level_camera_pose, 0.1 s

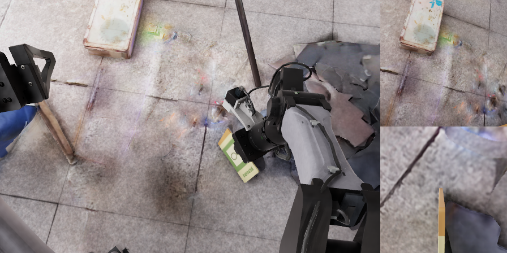R 109 748 233, -37 93 4, 81 30 50, 3. L -229 416 246, 19 64 74, 95 -30 2, 84. Camera 809, 0 94 35, 100 0 0
R527687308463593504581530550003 L443604312519564574595470502084

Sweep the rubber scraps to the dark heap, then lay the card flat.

R525670303472596505584521551000
